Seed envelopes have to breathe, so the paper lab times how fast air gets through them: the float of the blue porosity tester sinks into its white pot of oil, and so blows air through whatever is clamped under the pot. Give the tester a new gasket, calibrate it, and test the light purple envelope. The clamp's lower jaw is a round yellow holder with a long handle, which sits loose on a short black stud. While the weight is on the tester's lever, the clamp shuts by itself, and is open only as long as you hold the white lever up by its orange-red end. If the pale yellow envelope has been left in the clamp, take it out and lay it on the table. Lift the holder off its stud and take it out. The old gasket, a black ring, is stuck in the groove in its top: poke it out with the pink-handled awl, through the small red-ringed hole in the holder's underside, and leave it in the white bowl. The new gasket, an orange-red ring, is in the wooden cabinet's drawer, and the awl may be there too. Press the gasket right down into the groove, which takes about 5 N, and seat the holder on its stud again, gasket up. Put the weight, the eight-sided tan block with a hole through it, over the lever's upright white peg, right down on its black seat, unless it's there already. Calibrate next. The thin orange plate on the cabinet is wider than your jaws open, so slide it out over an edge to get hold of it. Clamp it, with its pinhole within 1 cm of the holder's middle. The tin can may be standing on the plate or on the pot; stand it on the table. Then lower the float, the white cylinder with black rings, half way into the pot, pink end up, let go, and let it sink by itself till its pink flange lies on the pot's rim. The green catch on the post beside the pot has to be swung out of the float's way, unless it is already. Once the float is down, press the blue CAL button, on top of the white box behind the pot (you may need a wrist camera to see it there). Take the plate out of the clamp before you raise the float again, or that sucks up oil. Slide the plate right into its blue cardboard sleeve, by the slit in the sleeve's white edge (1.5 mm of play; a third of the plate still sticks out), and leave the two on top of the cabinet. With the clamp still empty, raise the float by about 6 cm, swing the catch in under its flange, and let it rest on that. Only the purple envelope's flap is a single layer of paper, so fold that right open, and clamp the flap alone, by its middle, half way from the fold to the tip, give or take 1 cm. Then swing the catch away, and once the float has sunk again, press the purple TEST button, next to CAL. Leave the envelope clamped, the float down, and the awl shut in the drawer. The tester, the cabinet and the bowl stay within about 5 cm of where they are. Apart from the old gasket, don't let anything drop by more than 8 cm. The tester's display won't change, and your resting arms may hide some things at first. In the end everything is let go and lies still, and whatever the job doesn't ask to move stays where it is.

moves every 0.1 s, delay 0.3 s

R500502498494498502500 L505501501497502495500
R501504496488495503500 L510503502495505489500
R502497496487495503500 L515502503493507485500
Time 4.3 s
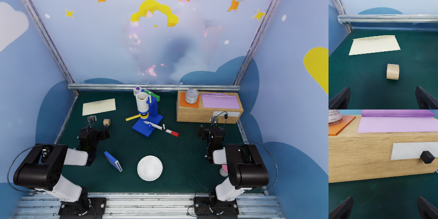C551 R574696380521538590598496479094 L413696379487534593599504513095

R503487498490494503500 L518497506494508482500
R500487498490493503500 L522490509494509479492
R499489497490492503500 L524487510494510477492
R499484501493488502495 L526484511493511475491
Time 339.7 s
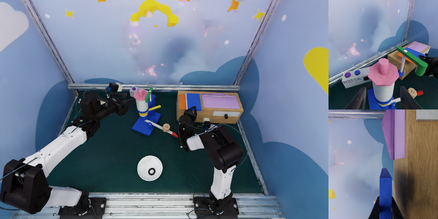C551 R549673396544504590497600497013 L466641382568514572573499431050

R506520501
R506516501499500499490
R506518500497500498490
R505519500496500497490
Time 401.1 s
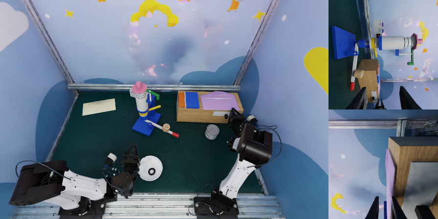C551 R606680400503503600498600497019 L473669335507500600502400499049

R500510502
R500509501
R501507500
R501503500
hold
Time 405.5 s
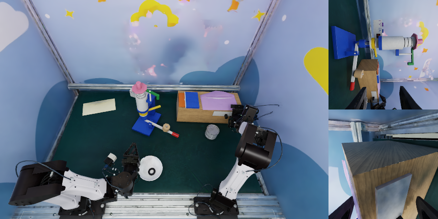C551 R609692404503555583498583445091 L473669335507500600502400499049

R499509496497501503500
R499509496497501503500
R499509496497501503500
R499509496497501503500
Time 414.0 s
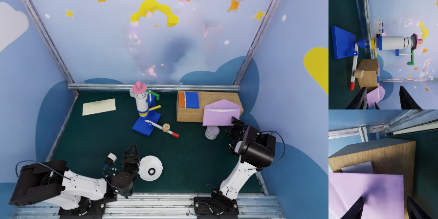C551 R608699392503531595483594470063 L473669335507500600502400499049

R503432525527497486500
R502431524526497487500
R501430522526497487500
R501431521526497487500
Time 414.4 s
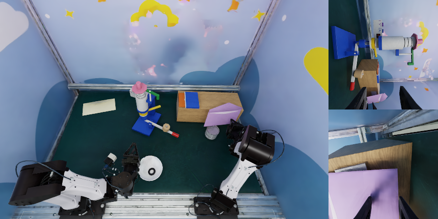C551 R608701392503530595484594471040 L473669335507500600502400499049

R501431521526497487500
R501431521526497487500
R501433520525497487500
R500437515523497487500
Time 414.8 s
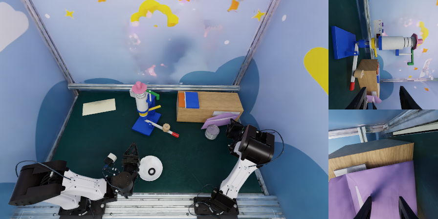C551 R609701393503529596484595471040 L473669335507500600502400499049

R500439512523496486500
R500439512523496486500
R499439512523496486500
R499439512523496486500
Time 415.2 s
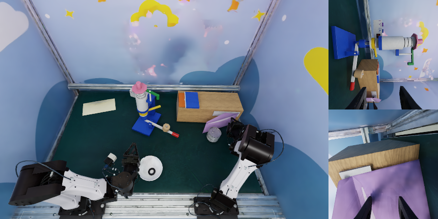C551 R609700394503528596484595473039 L473669335507500600502400499049

R499439512523496486500
R499439512523496486500
R499439512523496486500
R500439512523496486500
R500440512522496486500
R500440512522496486500
R499440512522497486500
R499440512522497486500
R500440512522497486500
R500440512522497486500
R499440512522497486500
R500440512522497486500
R499440512522497486500
R499440512522497486500
R500500500500500500500
hold
R500498501
R500498501
R500497501
R500497501
R500497501 L508500504502504504500
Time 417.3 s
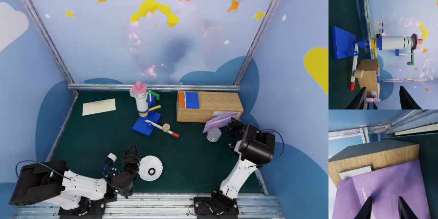C551 R609700394503529596484595472039 L473669335507500600502400499049

R500497501 L517501508504507509500
R500497501 L526501512506511514500
R499497501 L532499514508513516500
R499497501 L537493515510516517500
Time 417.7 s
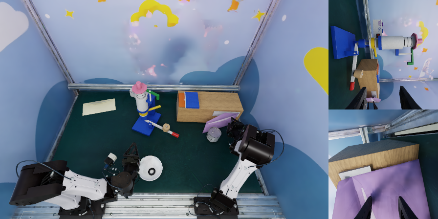C551 R609700394503529596483595472039 L473669335507499600502400499049

R500497501 L542491516511518517500
R500497501 L544490515511519518505
R500497501 L546492515511520519505
R499497501 L546493514511520521500
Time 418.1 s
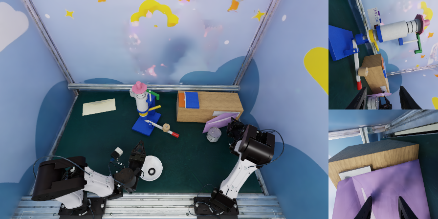C551 R609700394503529596483595472039 L481673340518497598522403493049

R499497501 L546496514511521522500
R500497501 L546499513511521523500
R500497501 L547502513511521524500
R500497501 L547505512511521525500
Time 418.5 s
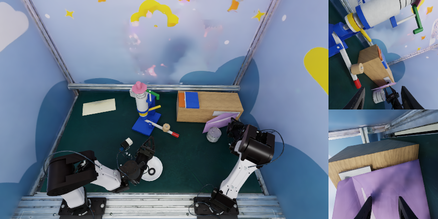C551 R609700394503529596483595472039 L492672346534493594537409480053

R499497501 L547506512511520525500
R499497501 L546506512511520525505
R500497501 L545507512510520525505
R500497501 L544508512510520525500
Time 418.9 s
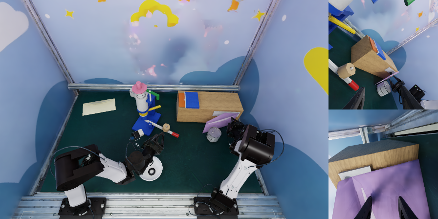C551 R609700394503529596483594472039 L502671351548493587548419467053

R499497501 L543510512510520525500
R499497501 L543515512512520525500
R500497501 L543519513513520524500
R500497501 L541523514516519522500
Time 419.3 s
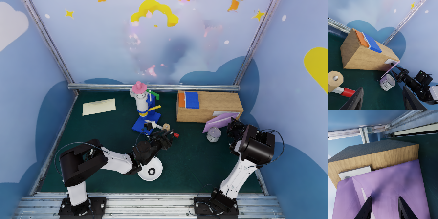C551 R609700394503529596483594472039 L516672357565498576558436449058

R499497501 L540524514518519519500
R499497501 L538524515520519517500
R500497501 L538522515521519515500
R500497501 L537519516522519514500
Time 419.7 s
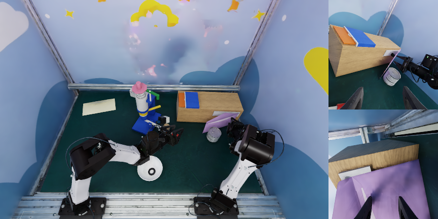C551 R609700394503529596483594472039 L527677363576505564560456433058

R499497501 L537517515523519513500
R499497501 L537518515520519511500
R499497501 L536519513517517509500
R499497501 L526516507512513507500
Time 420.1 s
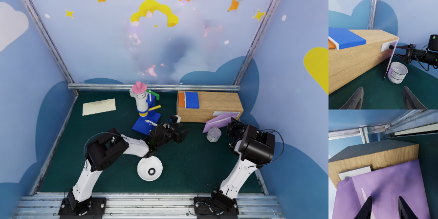C551 R609700394503529596483594472039 L538685370585507552552479418058

R500497501 L522516505508511505500
R499497501 L521513505505509503500
R499497501 L517509506504507501500
R499497501 L515511506502506501500
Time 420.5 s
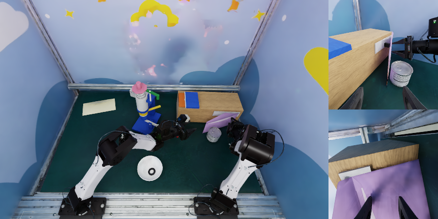C551 R609700394503529596483594472039 L548690374591508541541495409058

R499497501 L512511505501505501500
R500497501 L513510506501505500500
R500497501 L509509504501504500500
R499497501 L508509504501503500500
